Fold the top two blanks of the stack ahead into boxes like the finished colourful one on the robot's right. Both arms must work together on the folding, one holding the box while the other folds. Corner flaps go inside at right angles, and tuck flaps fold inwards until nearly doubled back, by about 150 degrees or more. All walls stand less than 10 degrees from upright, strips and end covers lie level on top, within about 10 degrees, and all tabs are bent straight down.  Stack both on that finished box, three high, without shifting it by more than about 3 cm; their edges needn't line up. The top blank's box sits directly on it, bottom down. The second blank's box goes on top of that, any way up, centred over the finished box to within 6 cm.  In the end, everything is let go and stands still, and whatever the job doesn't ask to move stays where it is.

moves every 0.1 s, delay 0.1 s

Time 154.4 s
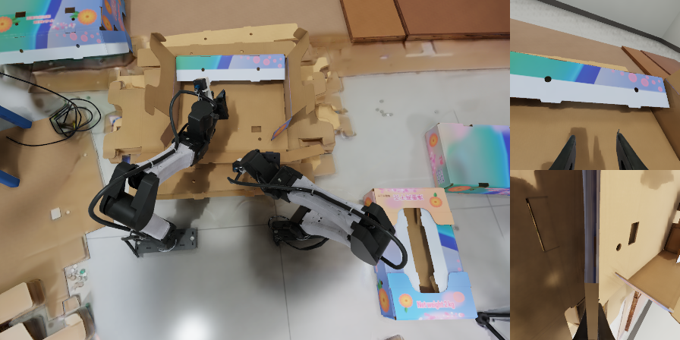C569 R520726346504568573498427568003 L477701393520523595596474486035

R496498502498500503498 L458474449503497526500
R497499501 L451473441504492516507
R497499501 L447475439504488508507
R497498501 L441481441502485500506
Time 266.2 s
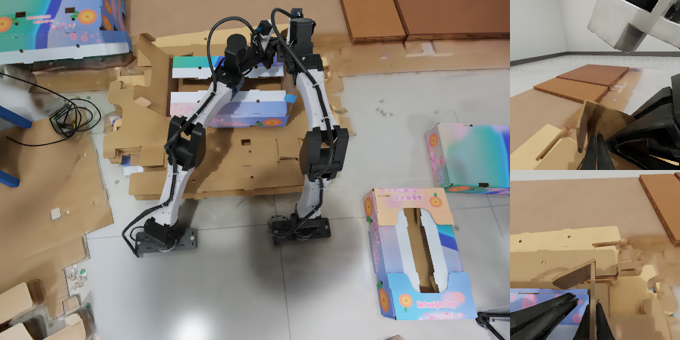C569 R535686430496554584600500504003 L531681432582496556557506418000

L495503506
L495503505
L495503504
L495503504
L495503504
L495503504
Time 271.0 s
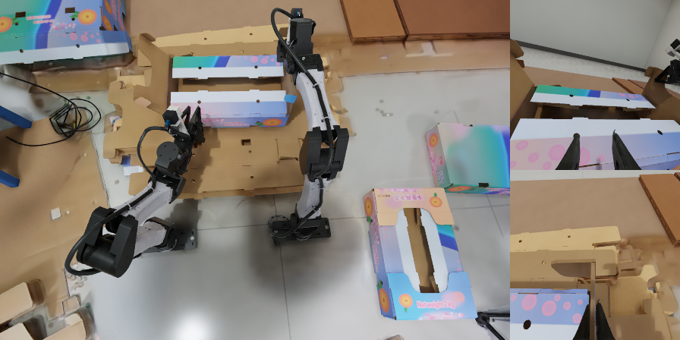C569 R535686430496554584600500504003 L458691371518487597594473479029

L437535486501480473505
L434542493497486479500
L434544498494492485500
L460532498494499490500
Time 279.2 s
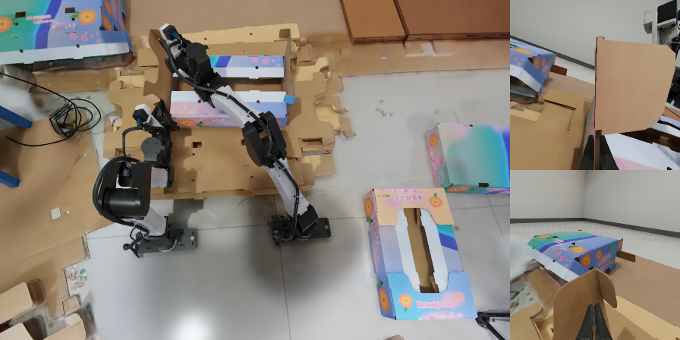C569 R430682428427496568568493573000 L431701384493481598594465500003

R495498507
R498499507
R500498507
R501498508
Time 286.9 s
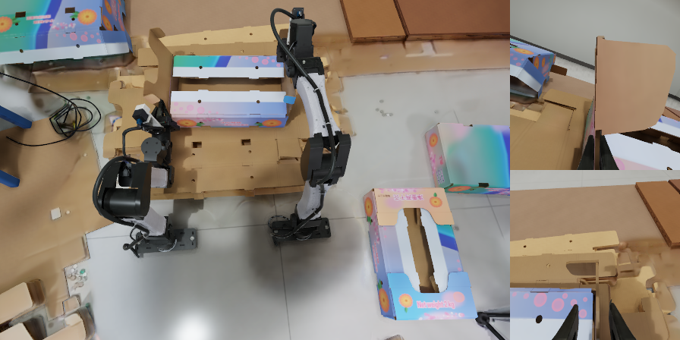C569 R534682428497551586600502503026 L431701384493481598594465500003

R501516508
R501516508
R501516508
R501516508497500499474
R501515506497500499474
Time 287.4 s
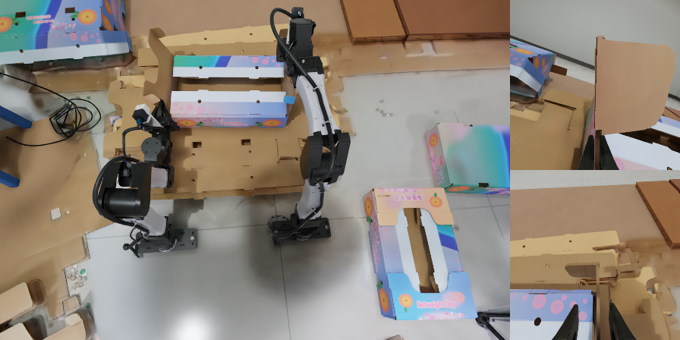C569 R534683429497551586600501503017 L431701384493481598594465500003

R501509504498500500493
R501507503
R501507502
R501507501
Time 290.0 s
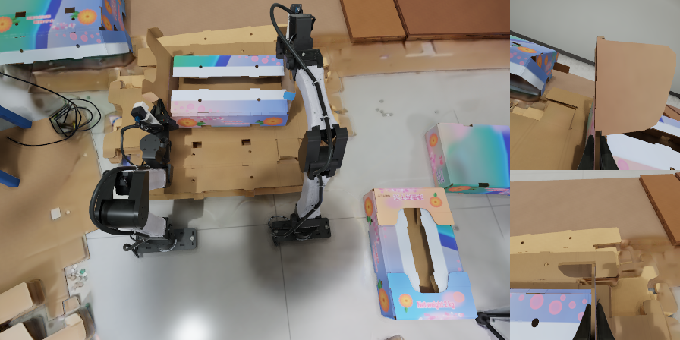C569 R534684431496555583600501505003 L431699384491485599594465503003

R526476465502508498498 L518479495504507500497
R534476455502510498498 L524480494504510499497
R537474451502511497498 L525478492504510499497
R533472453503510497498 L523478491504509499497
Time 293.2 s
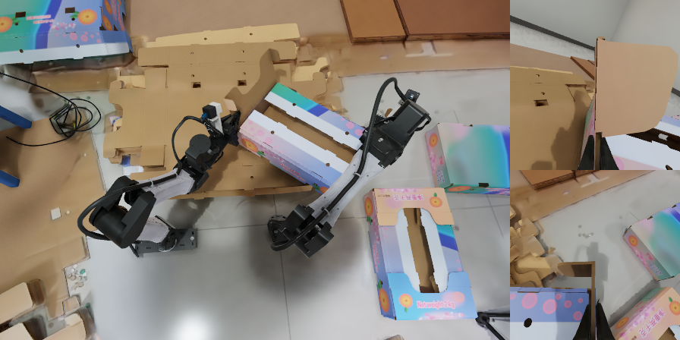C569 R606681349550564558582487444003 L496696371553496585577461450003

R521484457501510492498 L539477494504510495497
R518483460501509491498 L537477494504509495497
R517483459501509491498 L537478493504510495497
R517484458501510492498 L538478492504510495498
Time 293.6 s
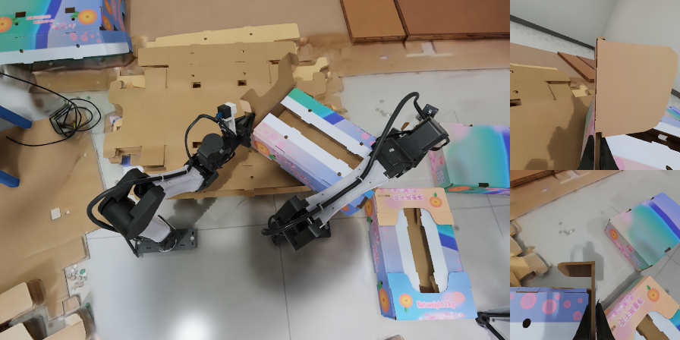C569 R615681338556564553576485437003 L507695369560496580572461443003

R515484460500509492498 L537479492504510495497
R514484460500509492498 L538480491504510496497
R515485460500509492498 L539480491503510496497
R514485463500509492498 L537480491503509495497
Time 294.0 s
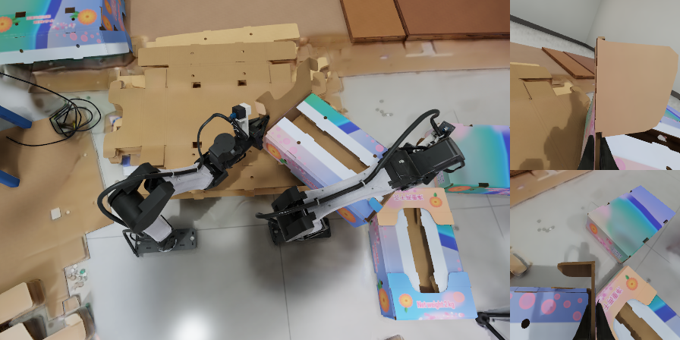C569 R623681325563563546569482430003 L519695367568496574566460437003

R513484463499508492498 L537480490503509495497
R513483462499508492498 L538480488503509495498
R512482464499508492498 L537479489503509495497
R511480464499508491498 L537477488503509494497
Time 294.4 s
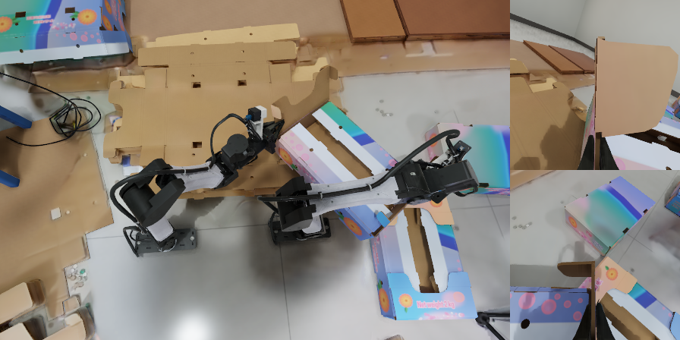C569 R629682313567563539562481424003 L530696363574496567560460431003

R511478462498508491498 L537476487503509494498
R510476464498508491498 L536476486502509494498
R510476464497508491498 L537476485502509494498
R510475462497508490498 L538476485502509494498
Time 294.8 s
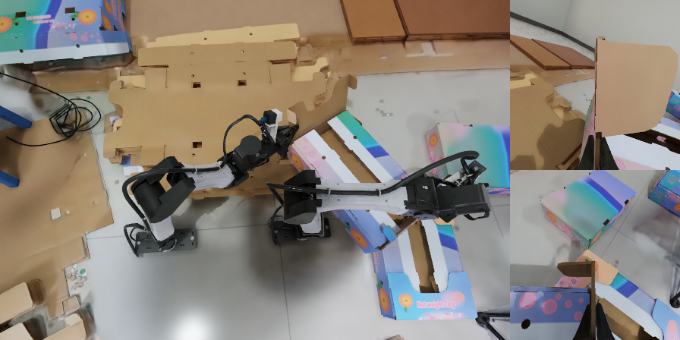C569 R635683300571563532555479419003 L541696359580497560554460426003

R509475464497508490498 L536477485502509494498
R509475464496508491498 L536478484502509494497
R510475463496508491498 L537478483502509494498
R509474463496508491498 L537477483502509494497
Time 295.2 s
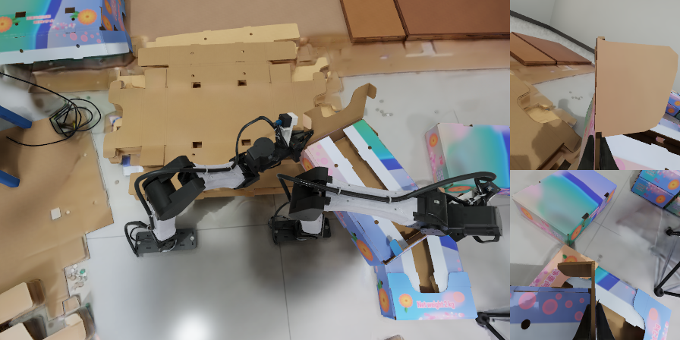C569 R640684287574563524547477415003 L553696354585496552546459422003

R509475463495508491498 L538477482502509494498
R510474463495509491498 L540477481502509494497
R509474465494508491498 L538478482501509494497
R510475465494509492498 L539480482501509494497
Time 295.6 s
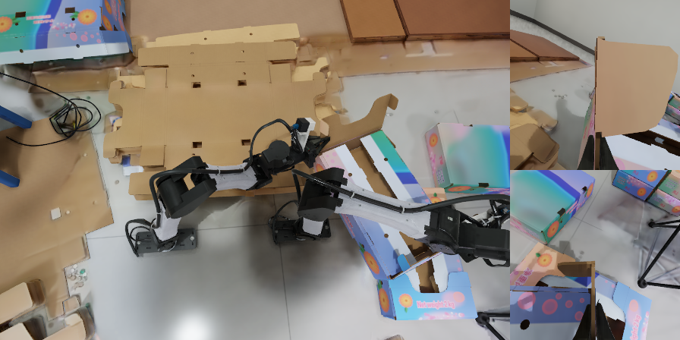C569 R645684274577562516539475411003 L565696348590496544539458418003

R510476465494509492498 L540481482501510495498
R510476467494508492498 L539482483501509495497
R510478468493509492498 L540484482501509495497
R511477468493509492498 L541486482501509495497
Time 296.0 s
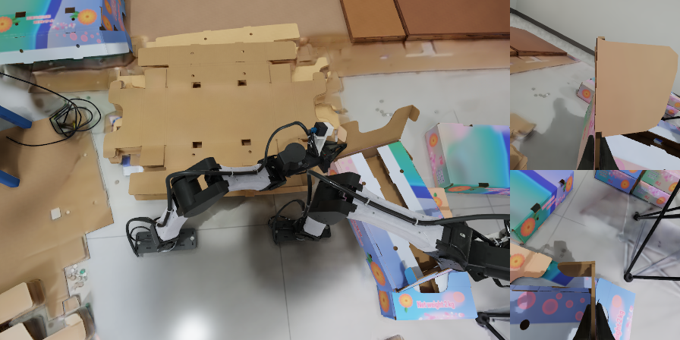C569 R651686262578562508531473409003 L577696343593496536531457415003

R510477470493508493498 L539487483500509495497
R510478470493509493498 L540487483500509495498
R510478472493508493498 L540487483500509495497
R509480473494508494498 L538489481500509495497
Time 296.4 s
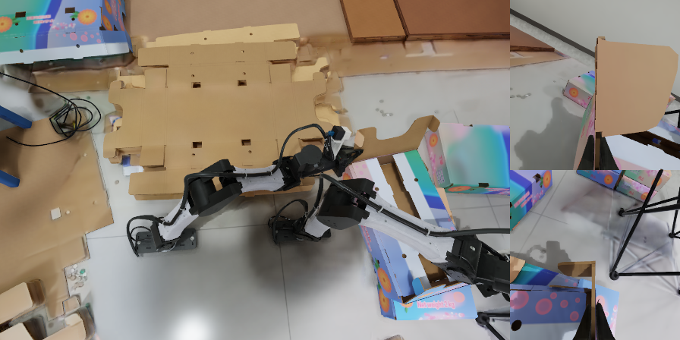C569 R656687252580560500523469408003 L590698339596495528524457413003

R504480481495507495498 L527489484500507496497
R502480485495506495498 L524489485500506496497
R502481487495506495498 L523488484500506496498
R502481486496506495498 L523489483500506496498
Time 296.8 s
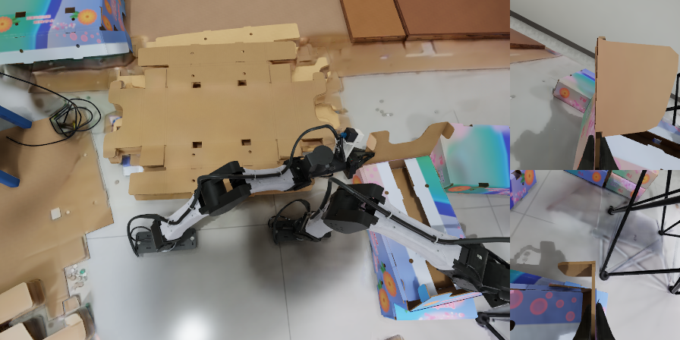C569 R659688246580559494518467407003 L598698337597494523519457412003

R501481488496505496498 L520490483499506497498
R500481490497505496498 L518490484499506497498
R499481491497504496498 L517490483499505497498
R499482492497504496498 L516491483499505497498
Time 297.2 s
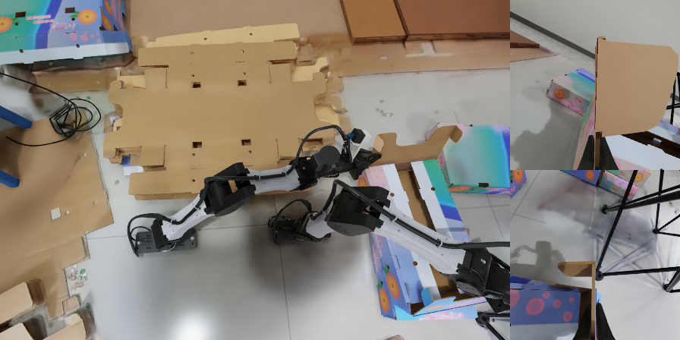C569 R661688243581559491515465407003 L602699336598494521516457411003

R499482493497504496498 L515490483499505497498
R499482493497504496498 L515491483499505497498
R499482494498504496498 L514491483499505497498
R498481496498503496498 L512491483498504497498
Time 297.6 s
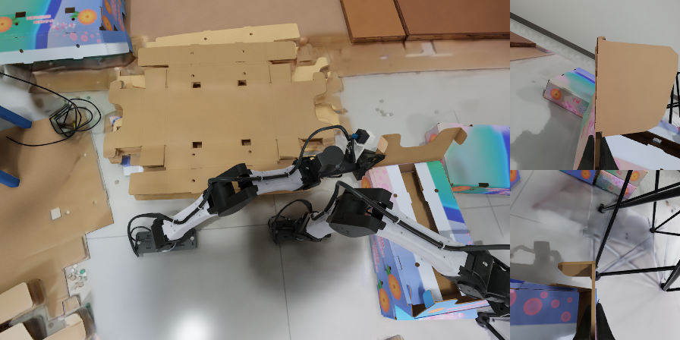C569 R662689240581558489513464408003 L605699336598494519515457411003

R496481498498503497498 L509491484498504497498
R496481499498503497498 L508491484498504497498
R496481499498503496498 L508491485498504497498
R496481499498503496498 L508491485499504497498
R496482499498503497498 L507490485499503497498
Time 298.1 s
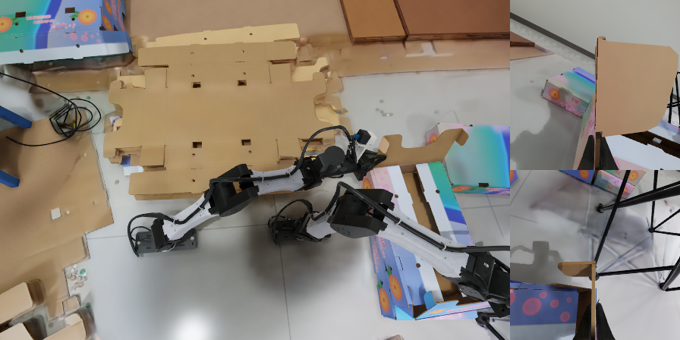C569 R663689240581558488513464408003 L606699335598494518514457411003

R496482500499502497498 L505490487499503497498
R496484501499501497498 L503490491499502497498
R496486502499501497498 L501491498
R498488503 L499491504
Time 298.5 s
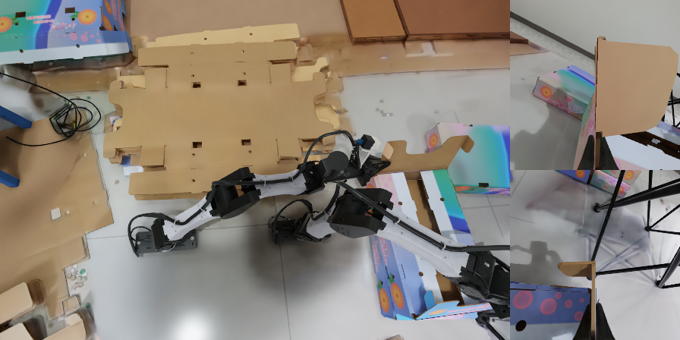C569 R662687239581558486510463408003 L608699330599493516511455411003

R499492503 L498493506
R500496503 L497497506
R501499502 L498499504
R501499502 L499499502
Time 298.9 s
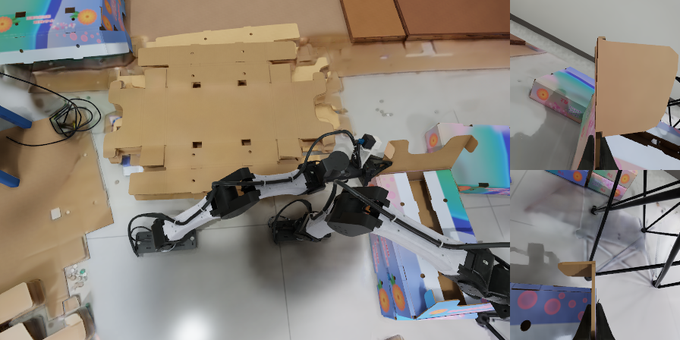C569 R661685239581556485509462408003 L609697330599492515510455411003

L499499502
L499499502
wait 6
R501504499 L502504501
R502508499 L505508502501501500497
R502509499 L505508502
R502513499500501501498 L506511502
R502516499 L507512501500502502497
R502516498 L507513501
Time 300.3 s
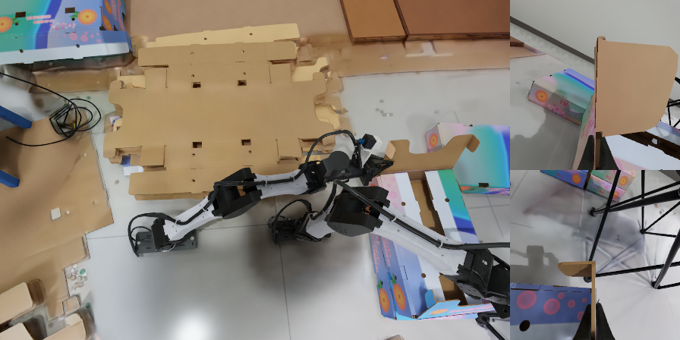C569 R662685239582555484508462408003 L610698330598490514508455411003

R502517498500501502498 L507515501
R502519499 L507517501
R502518499 L505516501
R501517500 L503515501
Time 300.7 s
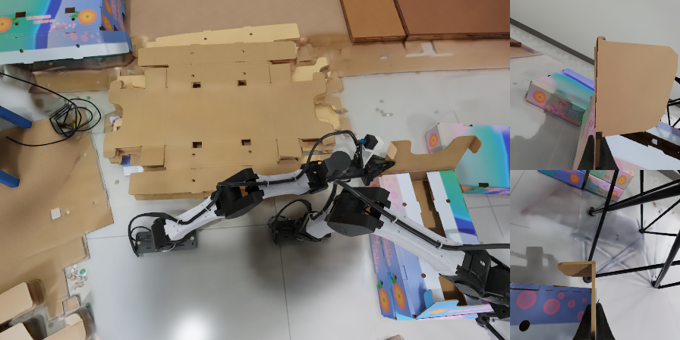C569 R662686238582554483506462408003 L611699330599489513507456411003

R501516501 L502514501
R501515501 L502513501
R501514501 L502513501
R501512501 L502513501
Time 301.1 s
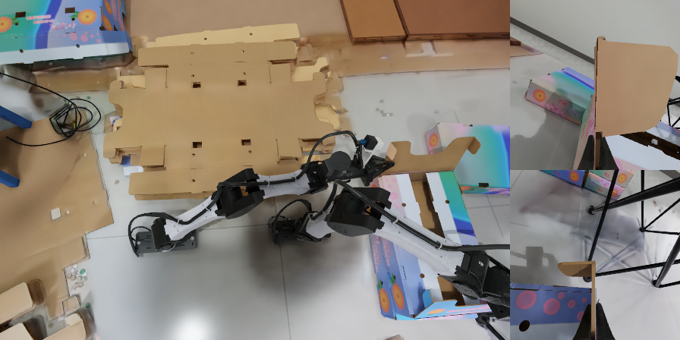C569 R662688238582554483506462408003 L612700330599490513507455411003

R501512501 L502512501
R501512501 L502512501
R501512501 L502511501
R501510501 L501509501
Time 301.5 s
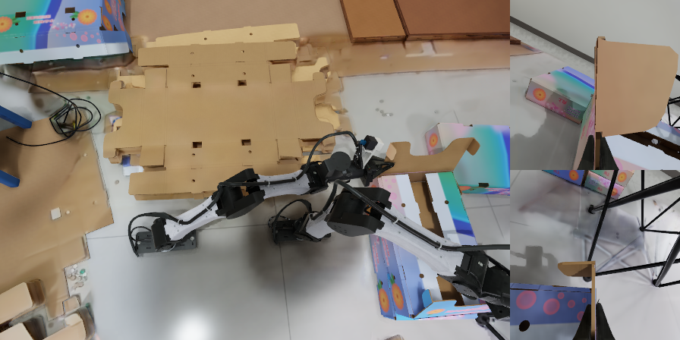C569 R662688237582555483506461408003 L612701330599490512507455411003

R501510502 L501507501
R501509502 L501507501
R501509502 L501507501
R501508502 L501506501
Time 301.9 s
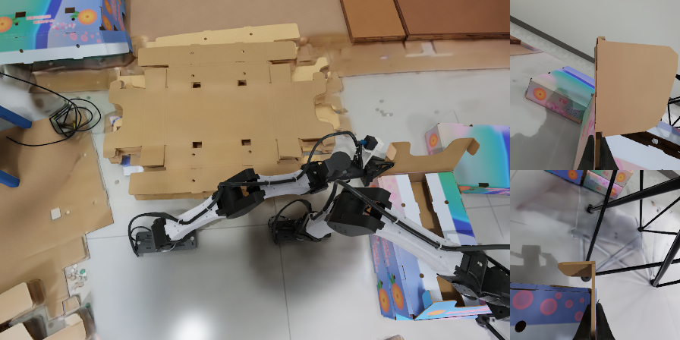C569 R663688237582554482506460409003 L612701331599490512507455411003

R500508502 L500506501
R500508502 L500506500
R500508502 L500506500
R501508502 L500506500
R500507502 L500506501
R500507502 L500505500
R500507502 L500505500
R500507502 L500505501
R500506502 L500505500
R500506502 L500505500
R501506502 L500505501
R500506502 L500505500
R500506502 L500505500
R500506502 L500504500
R501506502 L500505500
R501504501501500501498 L500503500
R501501501500500500498 L500501500
R501504507492500500498
R501507513485500499498
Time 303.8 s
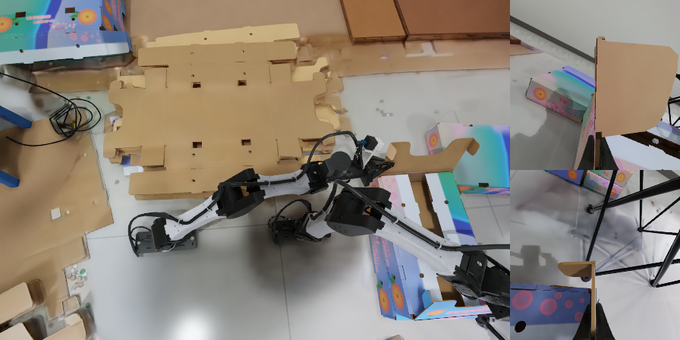C569 R663689237582554481506459409003 L612701331599491512507456411003

R500510516480500500498
R500511516479500500498
R500512516478501500498
R500513516478501500498
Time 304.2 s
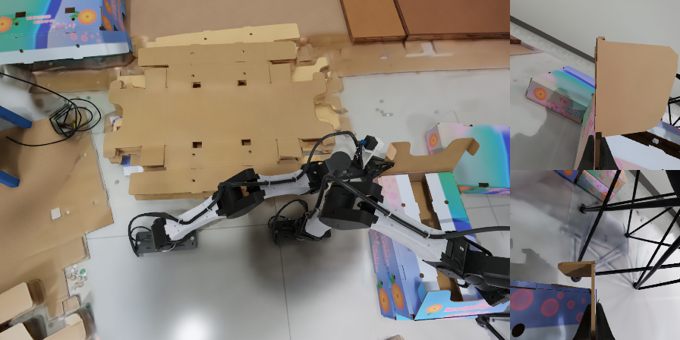C569 R662691242583546470504440420003 L612701331599491512507456411003

R500513515478501500498
R500513514478501501498
R500514513478501501498
R500514512478501501498
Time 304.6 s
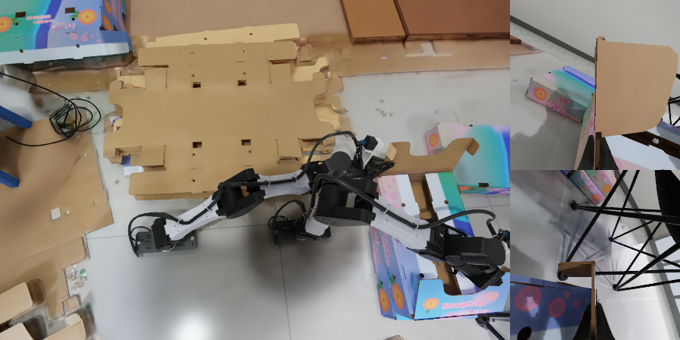C569 R662696247584535459503421439003 L612701331599491513507456411003

R500510508485501501498
R501505503493500502498
R501502499497500502498
R501500498
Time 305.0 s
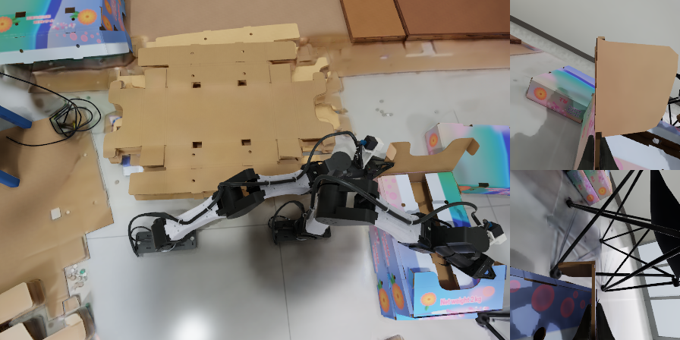C569 R662698250584528454502413450003 L612701331599491513507456411003

R501501498498500501515
R501500498498500501515
R501498498498501501510
R500487497497501498500 L500497499
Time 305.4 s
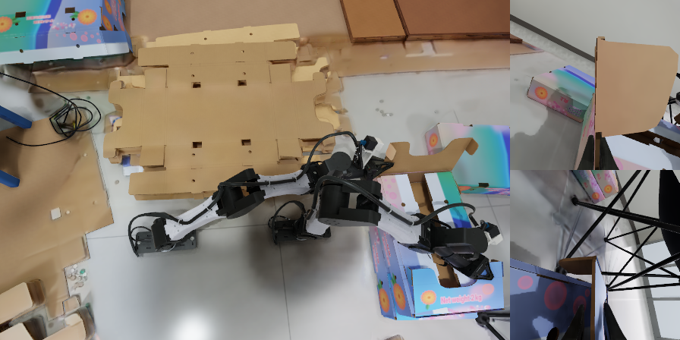C569 R662703250584532455506414449016 L612702331599491513508455411003

R500483497497501497500 L500497499
R500483497497501497500 L500497499
R488479504497501497500 L500497499
R475476511497501497500 L500497499
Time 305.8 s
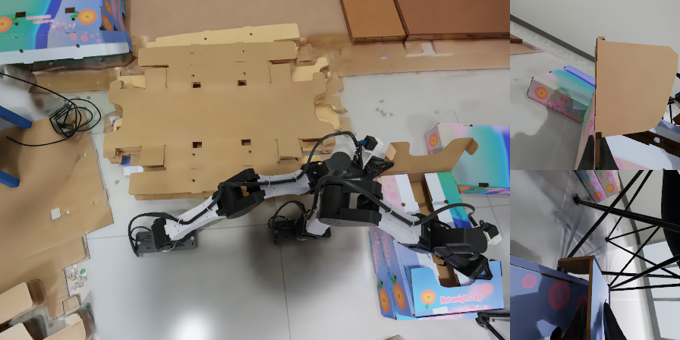C569 R662703250583532455507414450016 L612702331599491513508455411003

R465474517498501496500 L500498499
R460481519 L500497499
R467480508504504500500 L500498499
R474475497509507500500 L500498499
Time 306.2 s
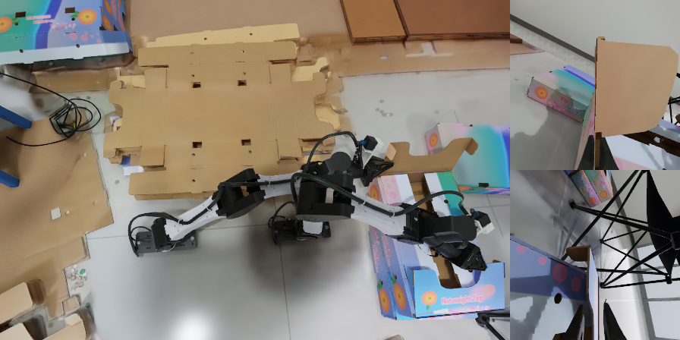C569 R652695256584530456505413451016 L612702331599491513508455411003

R484477488517512498500 L500498499
R490475484523516494500 L500498500
R492483480527519493495 L500498500
R493490479528521493495 L500498499
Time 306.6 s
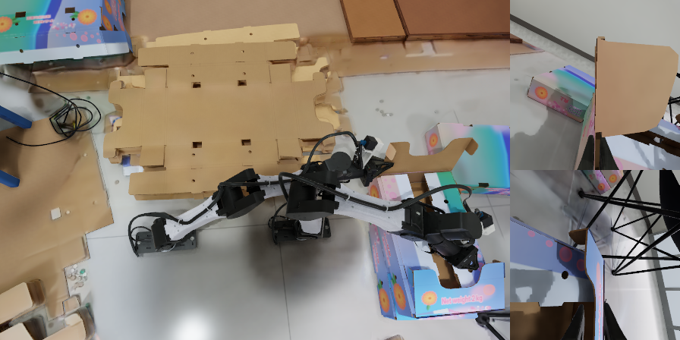C569 R646692256578543454506422437015 L612702331599491513508455411003

R495497480529521494495 L500498499
R496501481530520495500 L500498500
R497500481530520494500
R499499483530520494500 L500498499
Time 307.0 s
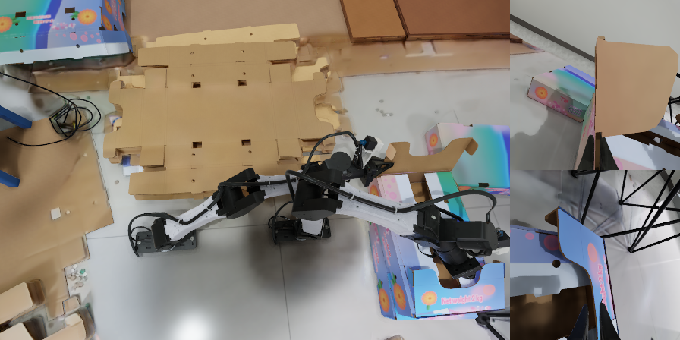C569 R642692250567557452491442419009 L612702331599491513508455411003

R499500485531519494500 L500498499
R500501485531519494500 L500498500
R500502486531519494500
R501503487530518495500 L500498499
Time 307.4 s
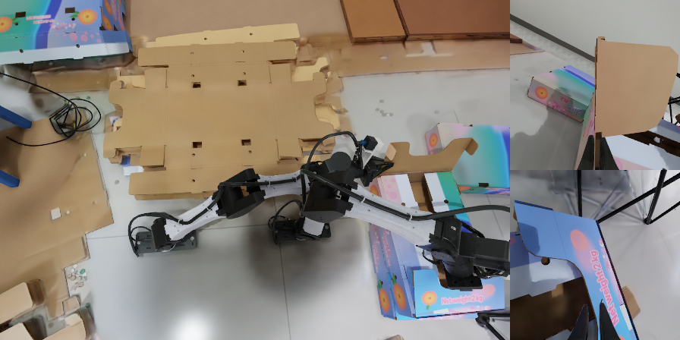C569 R640694244557571458473468409009 L612702331599491513508455411003

R506512489528516495492 L500498499
R511521490525515495492 L500498500
R509518495518510497500
R506510499511506498500 L500498499
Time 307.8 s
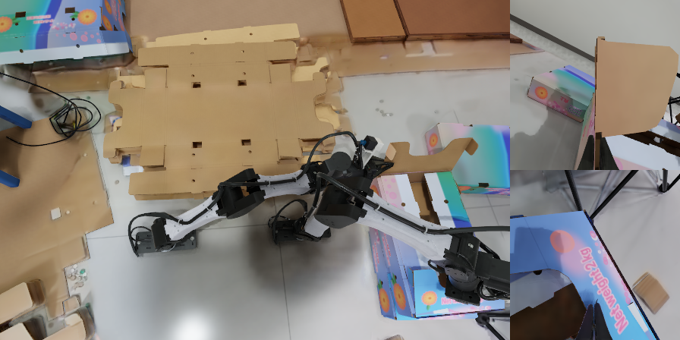C569 R640698241552579469458492410000 L612702331599491513508455411003

R504499499505503497500 L500498499
R503495498503502497500
R502496497502502497500
R502496496502502498500
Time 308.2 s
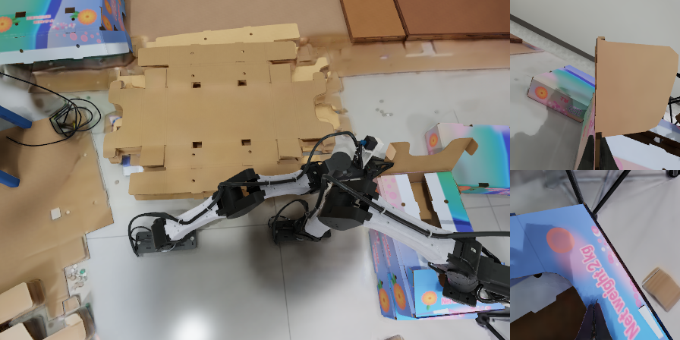C569 R641700241552581472455498411000 L612702331599491513508455411003

R501497497
R501498498
R500502499
R500504499
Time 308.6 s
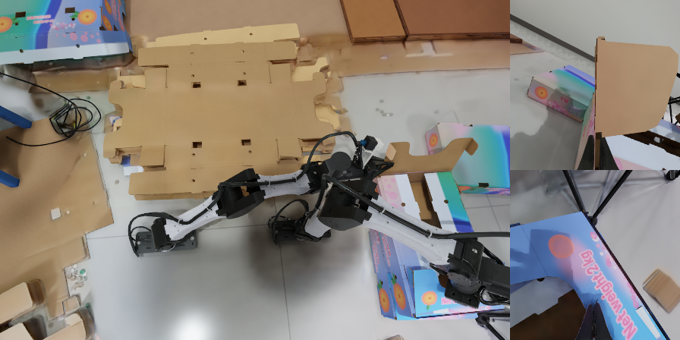C569 R642699241553580472454500411000 L612702331599491513508455411003

R500503500
hold
hold
hold
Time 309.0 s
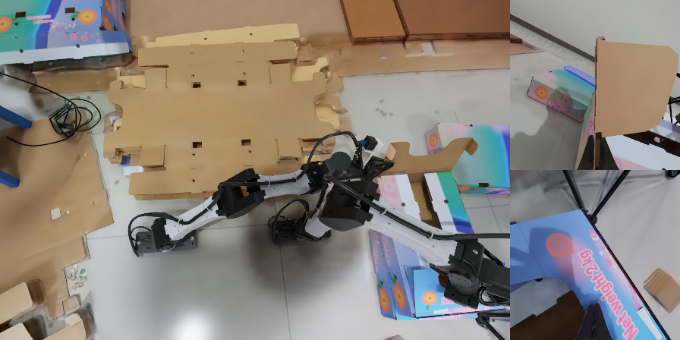C569 R642699240553580472454500411000 L612702331599491513508455411003

R500504500
R500507500
R501511500
R501516500
R499519501
R498519501
R498516501
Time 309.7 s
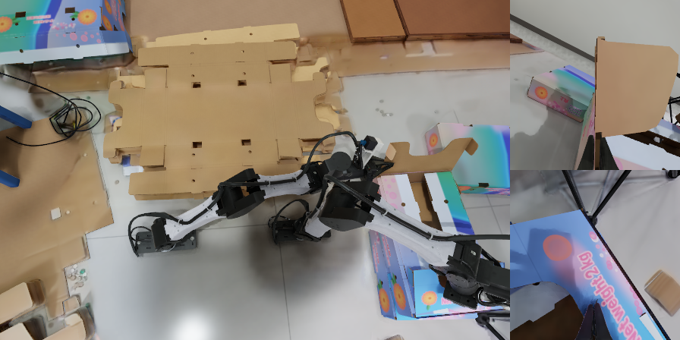C569 R643701240554580472454500411000 L612702331599491513508455411003

R498517501
R499517501
R498517502
R498514502
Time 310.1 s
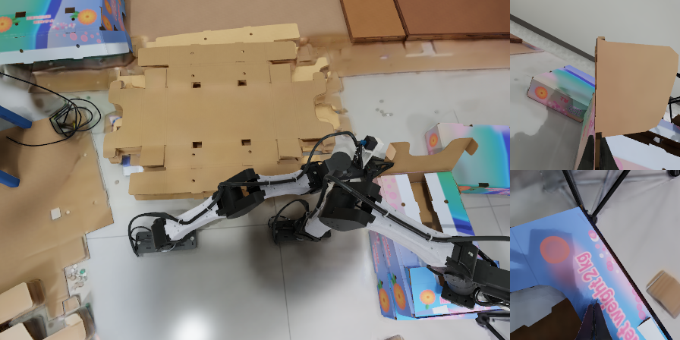C569 R643704240554580472454500411000 L612702331599491513508455411003

R498512502
R498510502
R498510502
R498510502
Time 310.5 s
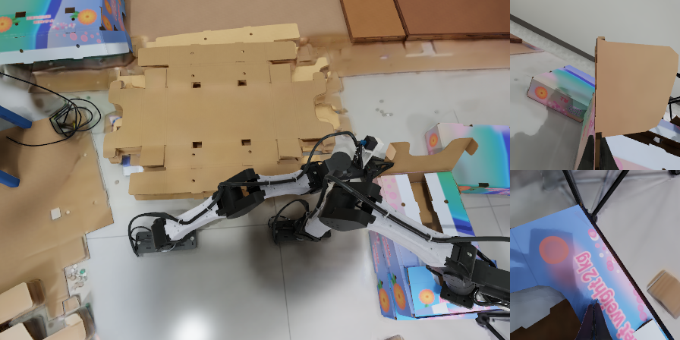C569 R643705240553580472454500411000 L612702331599491513508455411003

R498510502
R498508502
R499504501
hold
